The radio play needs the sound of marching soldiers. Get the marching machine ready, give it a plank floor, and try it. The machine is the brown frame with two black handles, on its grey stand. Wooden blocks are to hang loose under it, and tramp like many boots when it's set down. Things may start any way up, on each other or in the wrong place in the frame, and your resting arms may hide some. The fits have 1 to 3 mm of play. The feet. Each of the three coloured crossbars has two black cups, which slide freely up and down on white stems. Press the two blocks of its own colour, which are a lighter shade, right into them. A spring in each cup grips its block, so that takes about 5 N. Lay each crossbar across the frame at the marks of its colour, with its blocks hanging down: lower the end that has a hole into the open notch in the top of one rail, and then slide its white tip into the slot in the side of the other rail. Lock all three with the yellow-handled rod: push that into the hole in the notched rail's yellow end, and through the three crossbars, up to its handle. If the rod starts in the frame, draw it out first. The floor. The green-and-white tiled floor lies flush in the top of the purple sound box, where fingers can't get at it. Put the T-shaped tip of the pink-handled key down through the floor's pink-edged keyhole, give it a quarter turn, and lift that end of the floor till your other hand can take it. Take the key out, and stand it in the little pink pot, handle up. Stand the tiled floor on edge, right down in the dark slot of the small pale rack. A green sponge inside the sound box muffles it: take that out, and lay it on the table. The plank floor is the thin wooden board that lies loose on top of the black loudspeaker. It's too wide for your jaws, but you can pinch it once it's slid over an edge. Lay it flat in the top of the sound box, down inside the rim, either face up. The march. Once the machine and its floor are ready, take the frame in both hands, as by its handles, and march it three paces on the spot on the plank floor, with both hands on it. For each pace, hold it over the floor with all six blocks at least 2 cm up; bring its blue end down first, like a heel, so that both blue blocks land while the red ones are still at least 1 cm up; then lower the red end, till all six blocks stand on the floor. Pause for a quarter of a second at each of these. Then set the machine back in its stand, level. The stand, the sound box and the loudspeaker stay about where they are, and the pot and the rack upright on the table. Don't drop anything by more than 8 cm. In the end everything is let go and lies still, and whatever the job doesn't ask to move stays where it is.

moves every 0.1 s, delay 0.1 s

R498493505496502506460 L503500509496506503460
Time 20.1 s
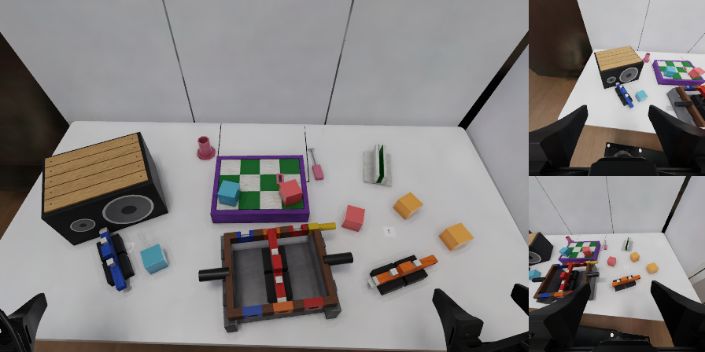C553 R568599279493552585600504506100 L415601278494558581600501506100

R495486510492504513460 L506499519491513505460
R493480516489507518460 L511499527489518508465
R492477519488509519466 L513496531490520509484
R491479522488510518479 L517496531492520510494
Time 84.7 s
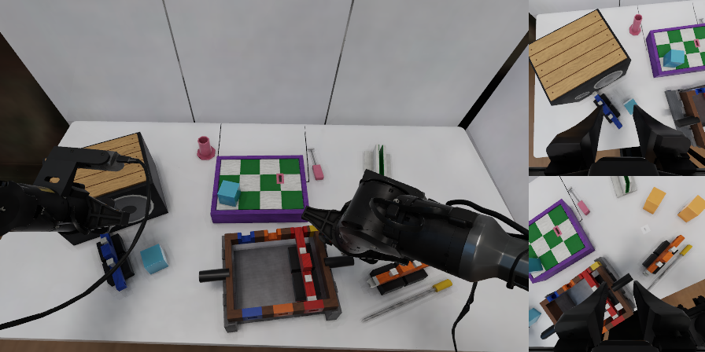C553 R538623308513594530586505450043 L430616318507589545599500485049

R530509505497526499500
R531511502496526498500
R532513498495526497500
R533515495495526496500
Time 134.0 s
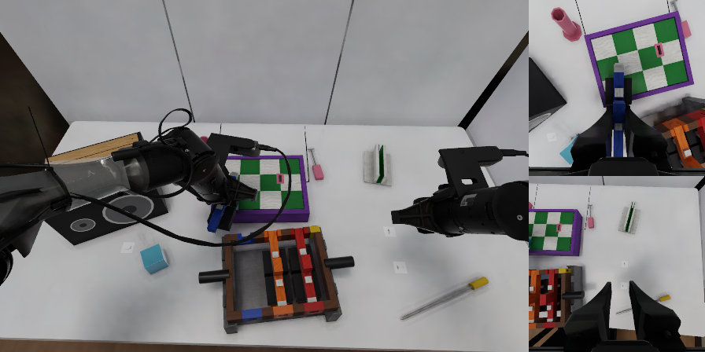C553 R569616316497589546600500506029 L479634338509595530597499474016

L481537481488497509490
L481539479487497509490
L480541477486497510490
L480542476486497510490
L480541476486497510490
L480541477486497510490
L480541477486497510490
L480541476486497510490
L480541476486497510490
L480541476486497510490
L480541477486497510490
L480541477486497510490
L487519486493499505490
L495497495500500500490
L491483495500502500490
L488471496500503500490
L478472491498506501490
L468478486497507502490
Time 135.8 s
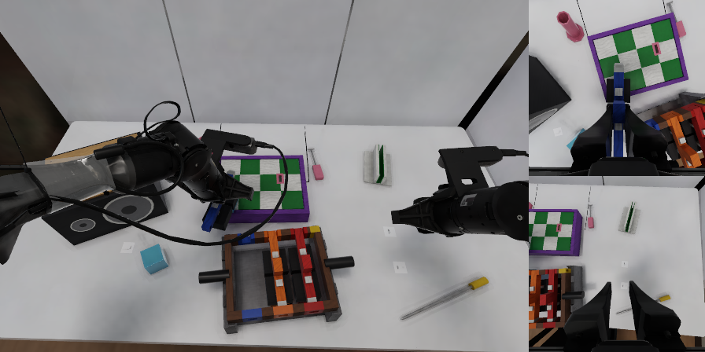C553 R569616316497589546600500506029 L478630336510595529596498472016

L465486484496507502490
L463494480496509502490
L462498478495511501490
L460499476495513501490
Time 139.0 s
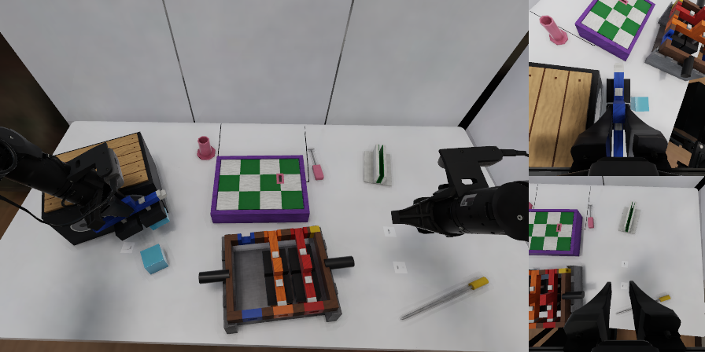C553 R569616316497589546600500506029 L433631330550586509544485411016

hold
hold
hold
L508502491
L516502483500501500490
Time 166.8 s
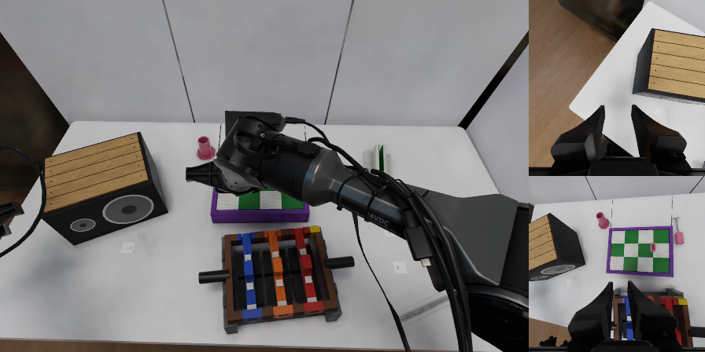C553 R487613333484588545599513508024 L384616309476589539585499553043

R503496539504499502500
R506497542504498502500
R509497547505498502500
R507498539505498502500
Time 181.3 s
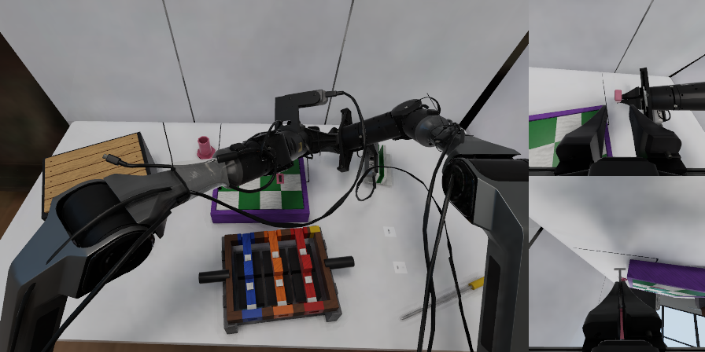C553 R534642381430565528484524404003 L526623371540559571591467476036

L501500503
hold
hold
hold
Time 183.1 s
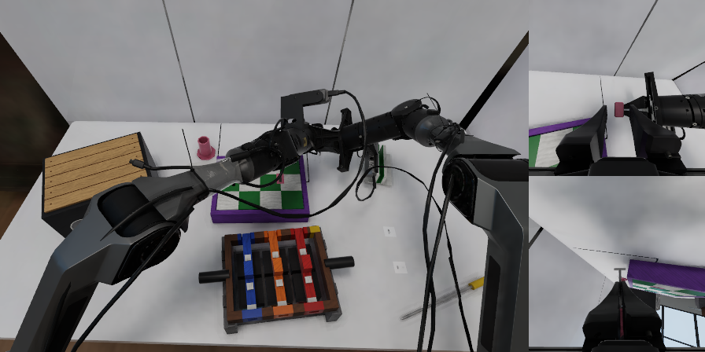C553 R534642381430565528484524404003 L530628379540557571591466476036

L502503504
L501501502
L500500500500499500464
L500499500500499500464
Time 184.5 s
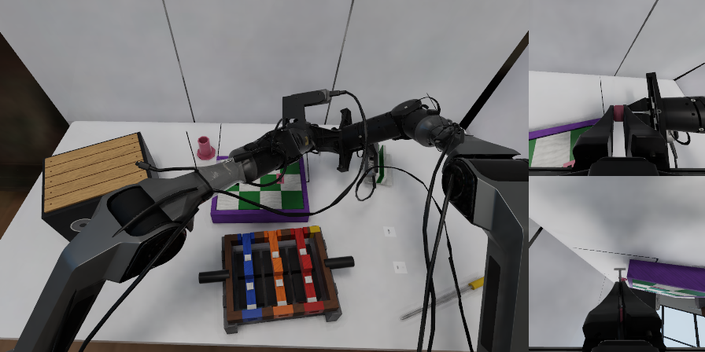C553 R534642381430565528484524404007 L530629380540558571591466477013

R500500500500500500513
hold
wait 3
R511490496
R523481493
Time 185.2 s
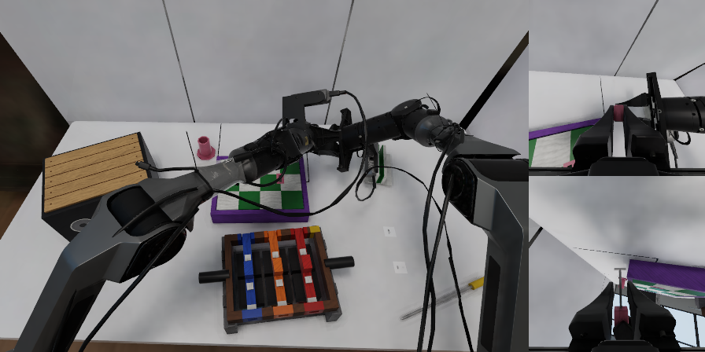C553 R534642381430565528484524404023 L530629380540558571591466477013

R522483493
R526490498502503494513
R527498501503505490513
R531504507505507484506 L499489499
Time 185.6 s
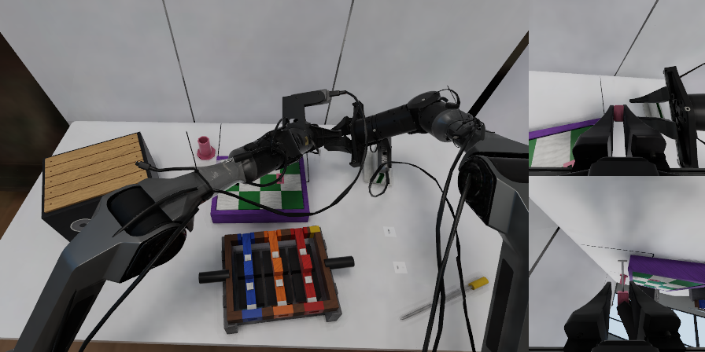C553 R539636380430565529484526405029 L530629380540558571591466477014

R536506514508510481500 L499480498501499501490
R538507517510511480500 L494467495500496503490
R538507516510511480500 L490456492500494504490
R528506512507508485500 L493460491500495504490
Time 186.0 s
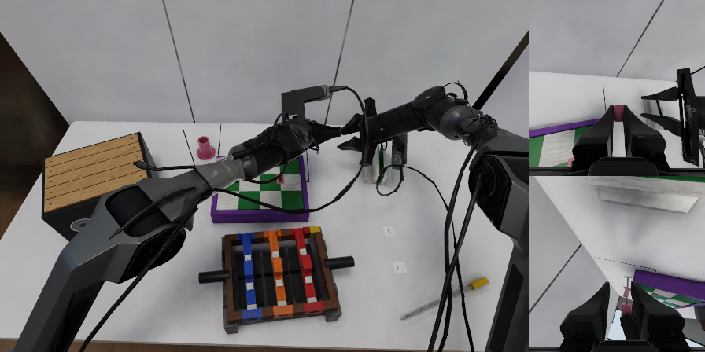C553 R550637383447575539483536408035 L528625381536560572593468480014

R529505510508507484500 L490467486498495506490
R532504510509507482500 L486476482496494508490
R537504510511507479500 L480488475492493512490
R539503510513507478500 L477495471490493514490
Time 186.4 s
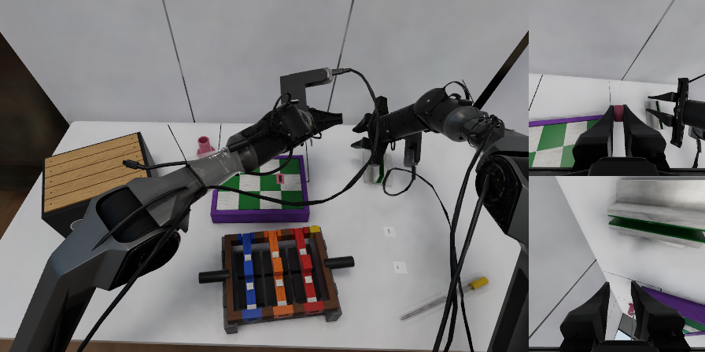C553 R558638385462580547483544412035 L525617378528563573595473487014

R537502508513505478500 L475503468488494515490
R536501507514504478500 L473509466487494516490
R524500506510502485500 L482507475491497511490
R521497506512501485500 L486511480493498509490
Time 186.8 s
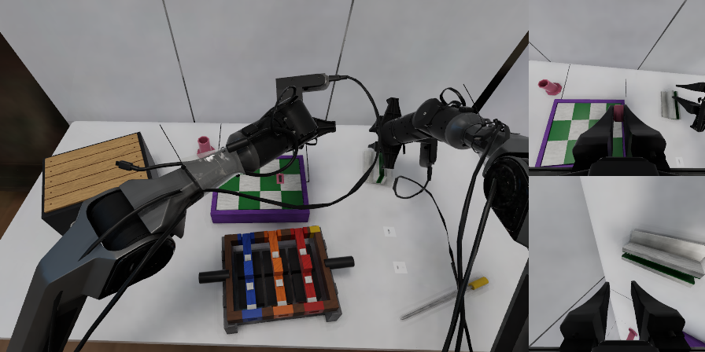C553 R571640387486580559491558419035 L516617369509575566599490498014

R520495505513499483500 L489515482494499507490
R519491505516497481500 L492518485495499506490
R515488506518495481500 L494519489497500505490
R506485505519492483500 L497511493
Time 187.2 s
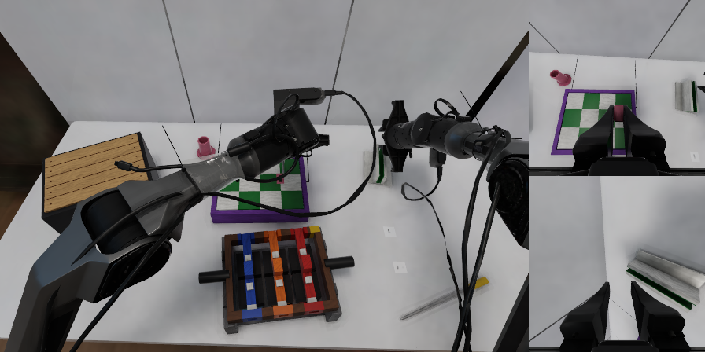C553 R577640387498575566501566425035 L512622365502579562600497500014

R499484504520489484500 L499504496
R491483501520487486500 L502497498
R485483499520485487500 L503496498
R476484496519483491500 L503496498
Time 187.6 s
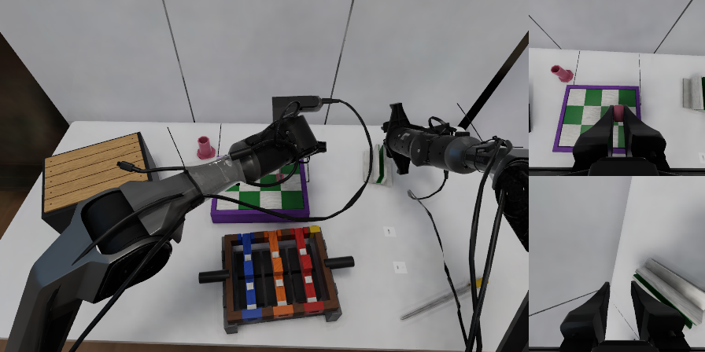C553 R578636387502560580522578441035 L510625363499580560600500501014

R469484493518481493500 L502497499
R462486487517479496500 L502498499
R458487483516478498500
R457489479514478501500
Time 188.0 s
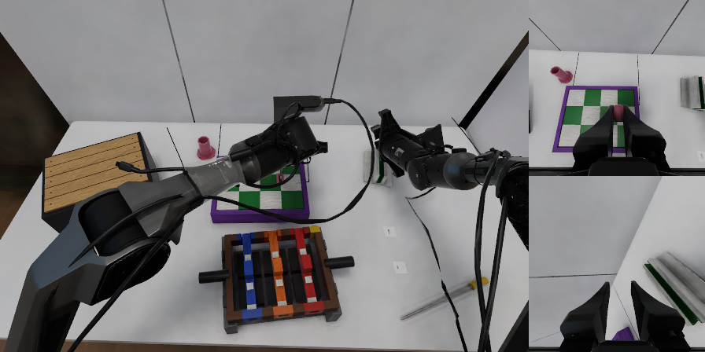C553 R569633384489546588538584461035 L511624363500579561600500500014

R456491477512478502500
R465492481509483503500
R466493478508483504500
R465494475507483505500
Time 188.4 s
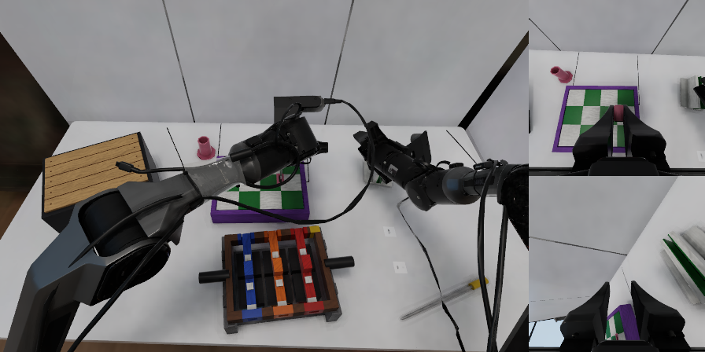C553 R557632377470537588542588478035 L511624363500579561600500500014

R467495475506484505500
R466495472505483506500
R467495471504483507500
R469495471504484507500
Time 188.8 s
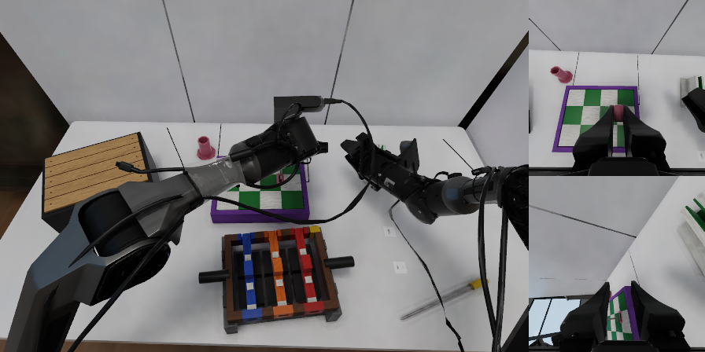C553 R548632370454531583540591488035 L511624363500579561600500500014

R477495479504489506500
R481496482503491505500
R483496483502491505500
R485498482501491505500
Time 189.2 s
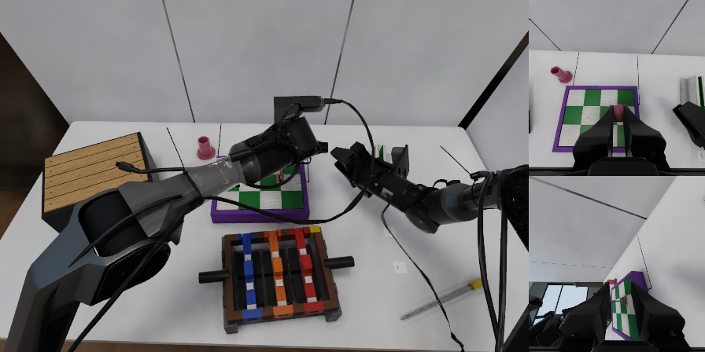C553 R541631364444527578536593494035 L511624363500579561600500500014

R486498483501492505500
R488499485501493504500
R489499487501494504500
R490499488501495504500
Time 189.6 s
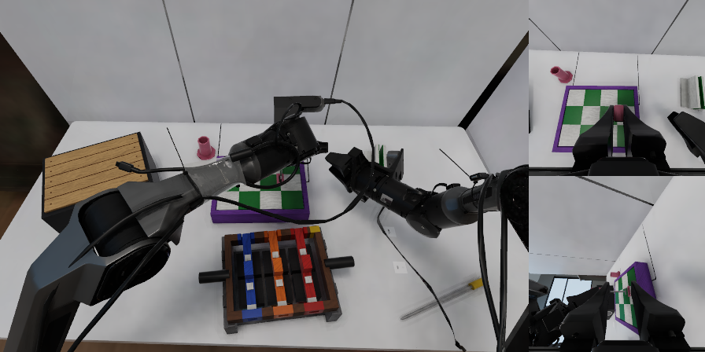C553 R537630360437525574534594497035 L511624363500579561600500500014

R490499488501495504500
R491500488501495504500
R492500490500496503500
R493501492500497502500
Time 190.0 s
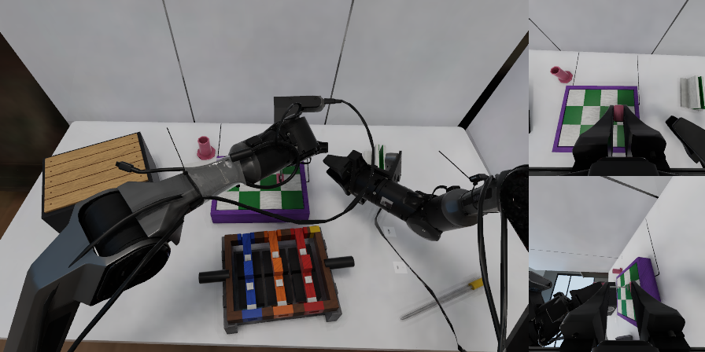C553 R536630358435523572531595499035 L511624363500579561600500500014

R495501494500497502500
R496500495501498502500
R496500495
R496500496
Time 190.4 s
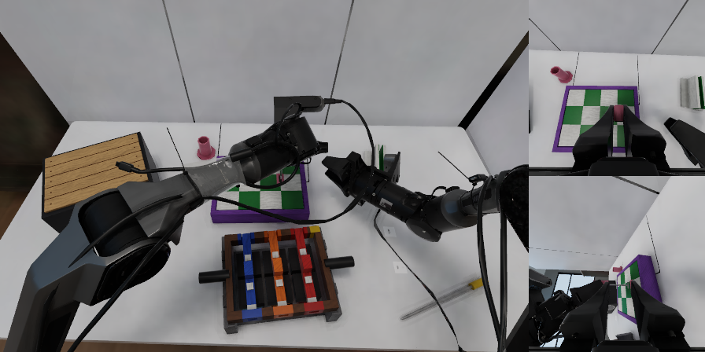C553 R535630357434523571531595498035 L511624363500579561600500500014

R497501497
R498501498
hold
hold
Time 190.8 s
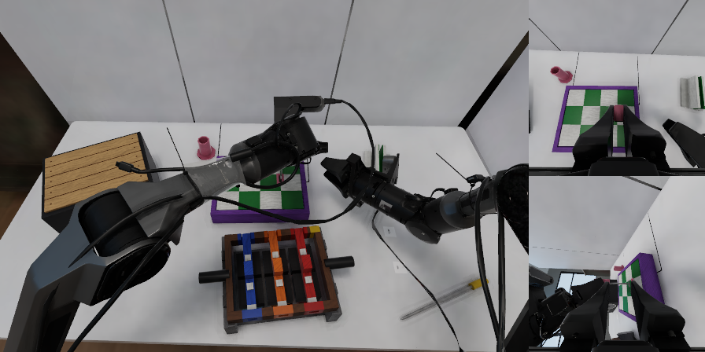C553 R534630356432521571529596499035 L511624363500579561600500500014

hold
hold
L498502502
L497504503
L497503503
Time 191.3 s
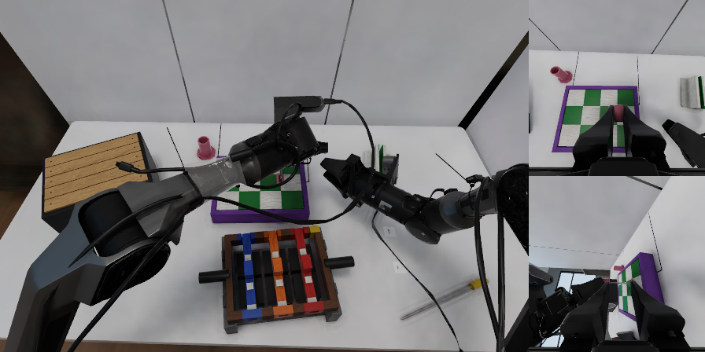C553 R534630356432521571529596500035 L511625363500579561600500500014

L497502503
L496501503
L496501503
L496500503
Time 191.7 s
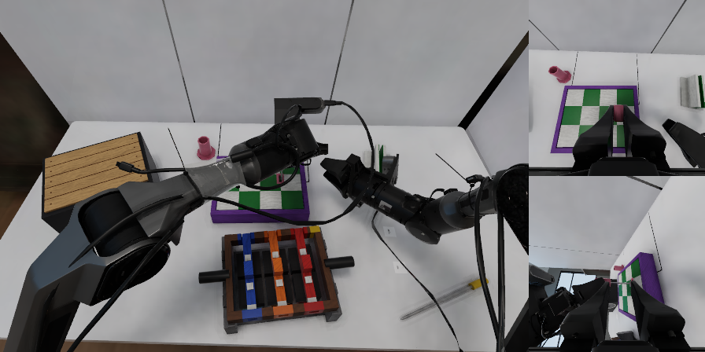C553 R534630356432521571529596500035 L511625362501579561600500499014

L496500503
L497500503
L498500502
hold
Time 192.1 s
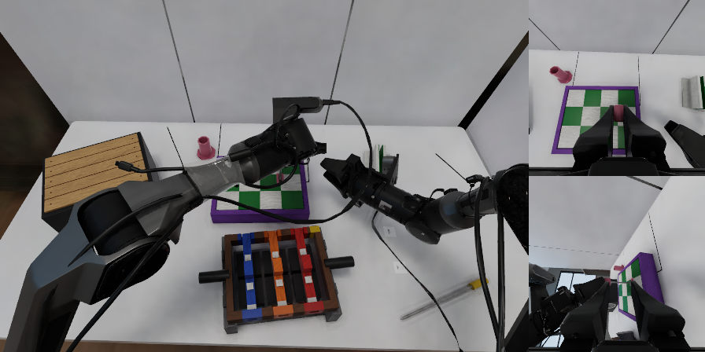C553 R534630356432521571529596500035 L511625363500579561600500500014

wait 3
L502499500500499500490
hold
hold
L500502498
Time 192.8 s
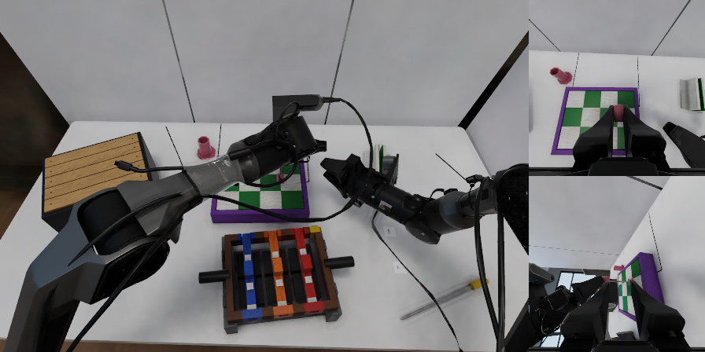C553 R534630356432521571529596500035 L511624364501579561600499500014

L500504498
L500504498
L500503498
L500502498
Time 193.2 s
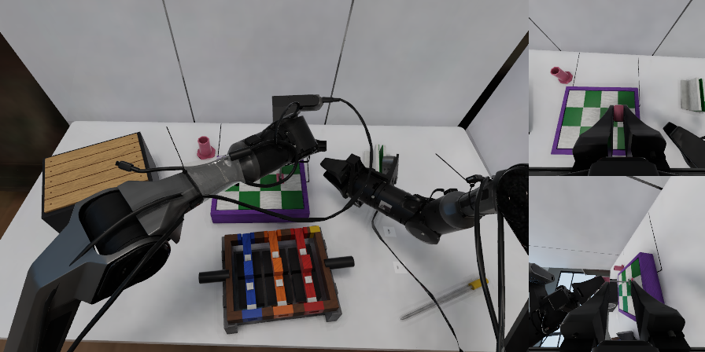C553 R534630356432521571529596500035 L511625364500579561600499501014

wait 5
L500501500499501500490
L500502500
L500503500
L500503500
L500504500
L500505500
L500505500
L500505500
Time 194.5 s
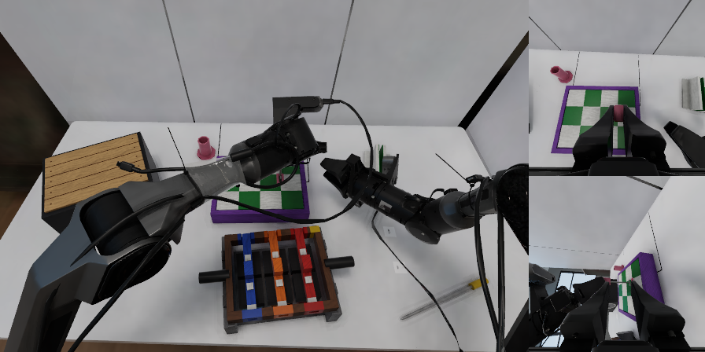C553 R534630356432521571529596500035 L511625363500579561600500501014

L500505501
L501505501
L502504502
L502505502
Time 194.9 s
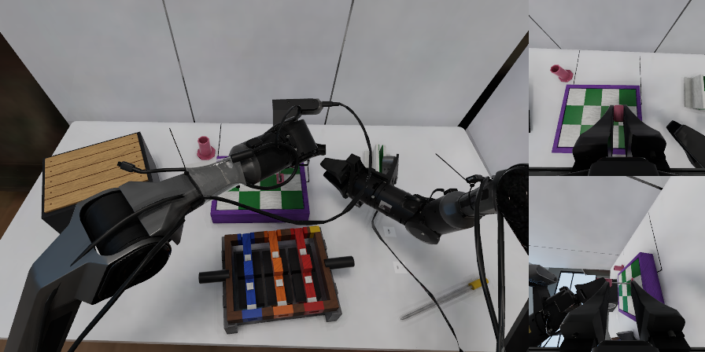C553 R534630356432521571529596500035 L510626363499580560600501501014

L501506502
L501508502
L501509502
L501510502
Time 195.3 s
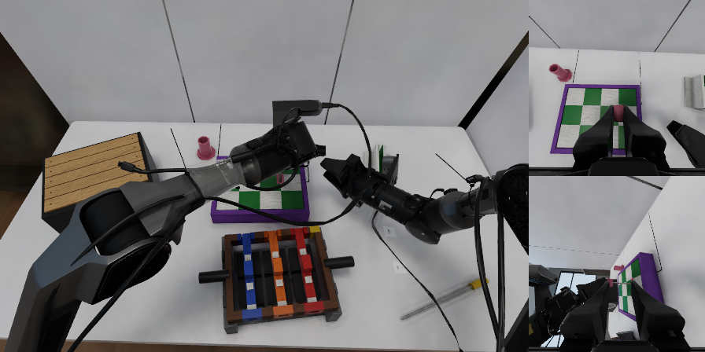C553 R534630356432521571529596500035 L510627363499580560600500501014

L501511502
L501508502
L501505502
L501503502
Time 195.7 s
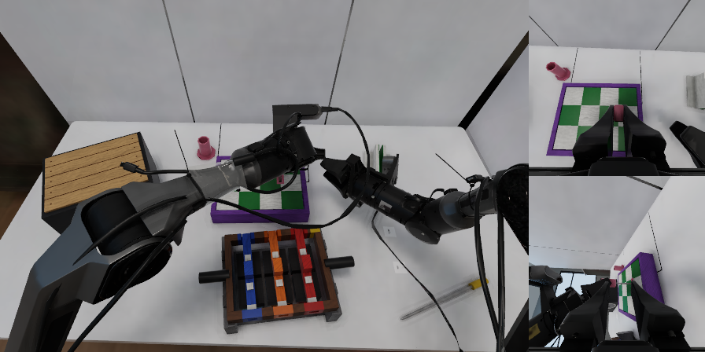C553 R534630356432521571529596500035 L511630363499580560600500501014

L501502502
L501502503
L501502502
L500502502
L499502502
L499501502
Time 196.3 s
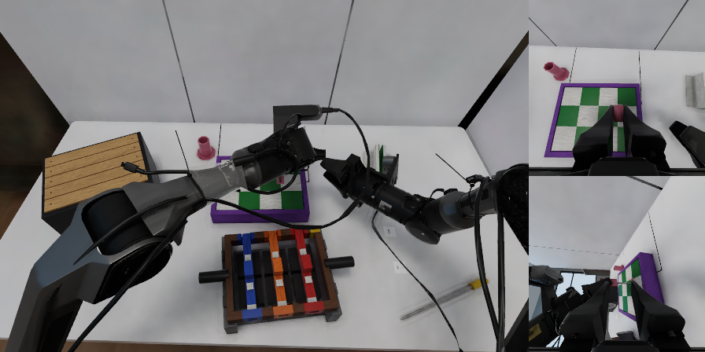C553 R534630356432521571529596500035 L511630363500580560600500500014

hold
hold
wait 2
L501499500500507500490
L501499500500515500490
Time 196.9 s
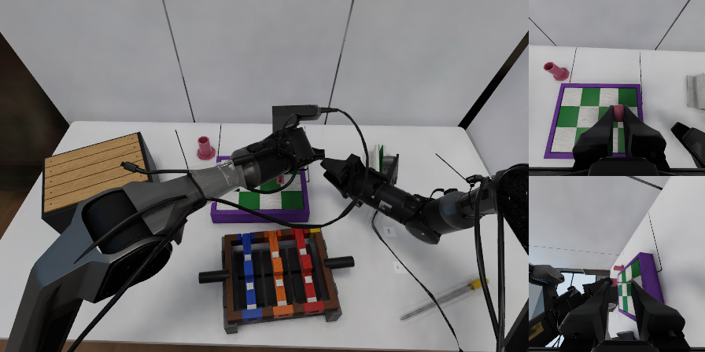C553 R534630356432521571529596500035 L511631363500580560600500500014

L502498500501522501490
L503494500501524500490
L503492500501524499490
L503492499501524499490
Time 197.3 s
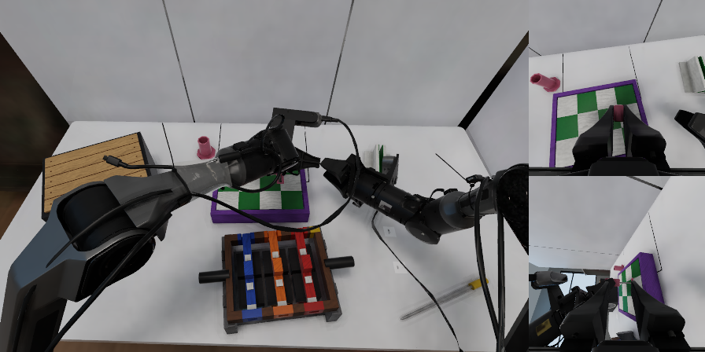C553 R534630356432521571529596500035 L511632363513580558597501477014

L503493499501525499490
L503493498501525499490
L503492499501525499490
L503493498501524499490
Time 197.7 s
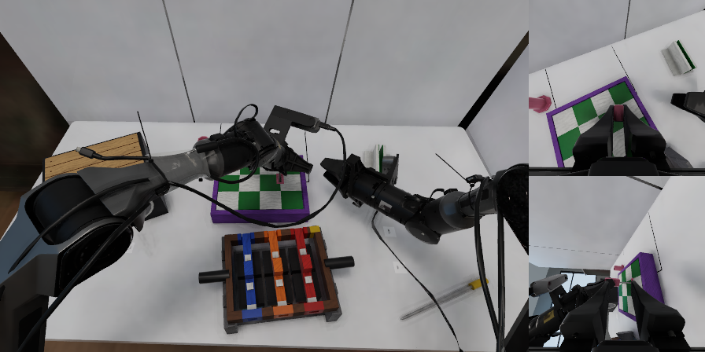C553 R534630356432521571529596500035 L511632363528581552587501452014

L503493498502524499490
L503493498502524499490
L503493498501524499490
L502492498501524499490
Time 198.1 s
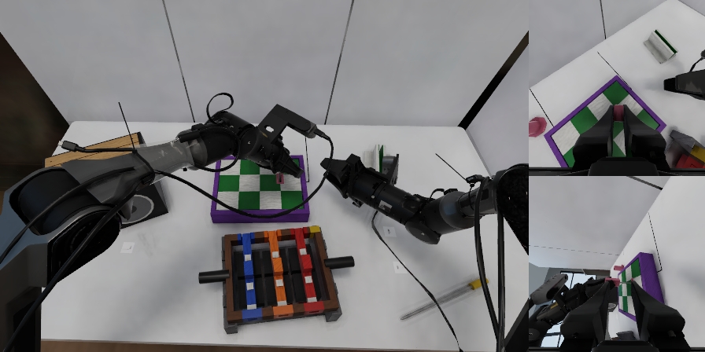C553 R534630356432521571529596500035 L512632363540581544574500432014

L503492498501525499490
L504494497501525500490
L504496496500526500490
L504497496500526500490
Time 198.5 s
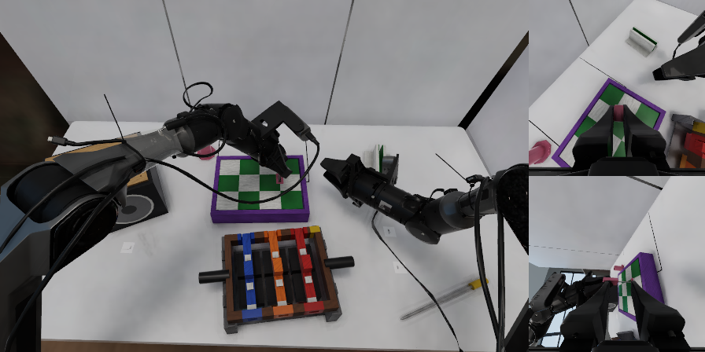C553 R534630356432521571529596500035 L512631363552580531550501413014

L503497495499526499490
L503496495499525499490
L503496494499526499490
L503496494500526499490
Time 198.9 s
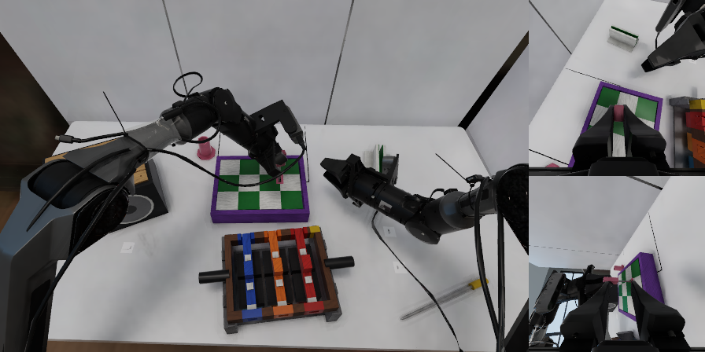C553 R534630356432521571529596500035 L512631363557580517528501404014

L502490493500518497490
L500483493499510495490
L498478494499505493490
L496474495499503492490
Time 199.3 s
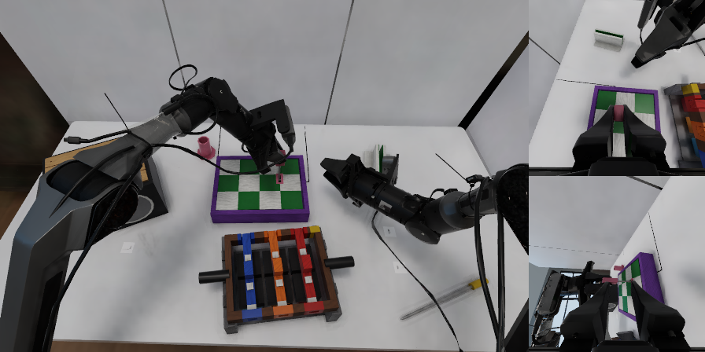C553 R534630356432521571529596500035 L512631362560580505508501400014

L495471496500502491490
L493471495500502491490
L492472495500502491490
L491472495500502491490
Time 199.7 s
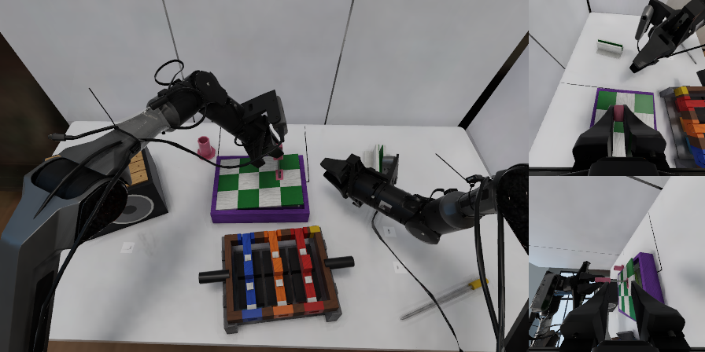C553 R534630356432521571529596500035 L510625363567574505508499400014

L493478495500502493490
L496484495500502495490
L498489495500502497490
L499491496
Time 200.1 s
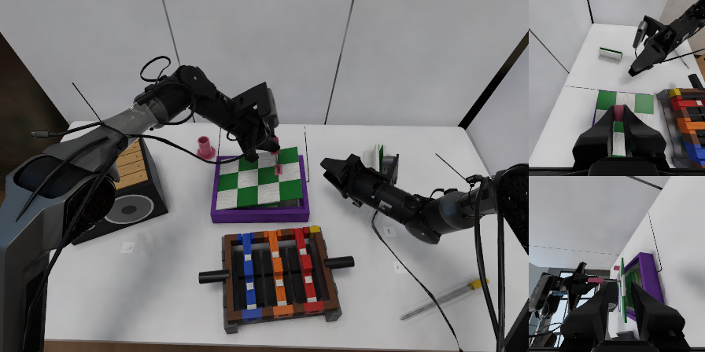C553 R534630356432521571529596500035 L508621363571571505507499400014

L499491496
L499491496
L500492496
L500495496
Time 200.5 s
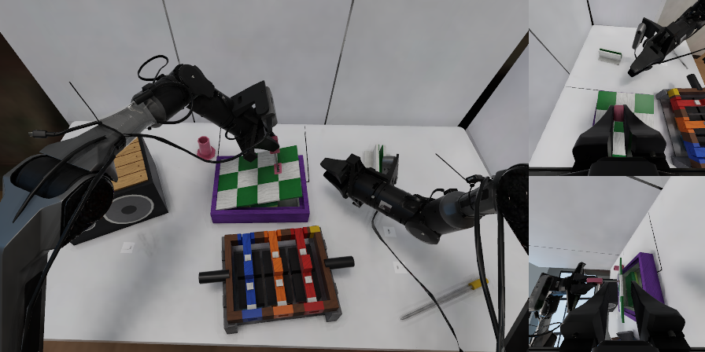C553 R534630356432521571529596500035 L508619363571570505507499400014

L501497497
L502499497
L502500498
hold
